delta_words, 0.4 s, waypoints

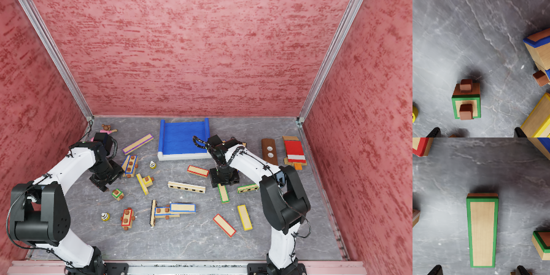R 71 822 432, 0 100 3, 98 -1 20, 58. L -367 808 429, -2 100 6, 58 -4 81, 58. Camera 893, 0 77 64, 100 0 0

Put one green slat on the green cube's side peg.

R right 1 down 4 near 4 tipnear 1 close 1 L right 1 down 8 near 14 tipnear 3 ccw 2 tipright 1 close 1
